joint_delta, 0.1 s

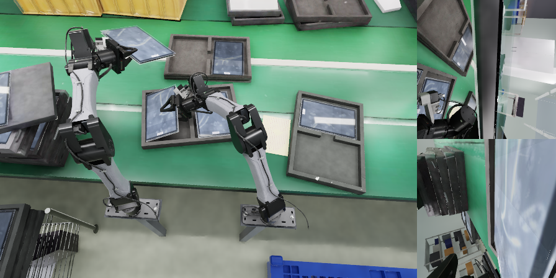R joints 34 134 104 -20 -55 46, 384 166 94, -15 89 -44, 5 -44 -90, 68. L joints 18 102 101 -31 55 -65, 487 271 328, 71 -63 -33, 28 -18 94, 9. Camera -195 -30 963, 47 2 -88, 6 -100 1

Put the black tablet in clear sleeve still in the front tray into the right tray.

R501523489496521486472 L500500500500500500491
